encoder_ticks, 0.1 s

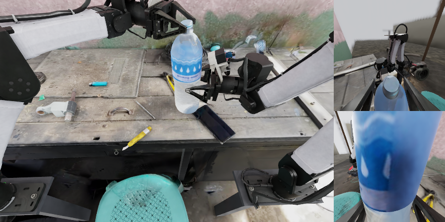R joints 16 97 28 64 -61 -3, 295 -149 165, 21 98 -3, 98 -21 -1, 78. L joints -42 138 132 7 79 -1, 313 -119 334, -51 -86 0, -86 51 -1, 56. Camera -95 -56 483, 64 -3 -77, -3 -100 1
2234,3152,2369,2779,1355,2014,78,1567,3616,3552,2122,2944,2039,56

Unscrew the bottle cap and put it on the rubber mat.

2234,3152,2369,2779,1355,2014,67,1567,3619,3561,2117,2945,2040,56
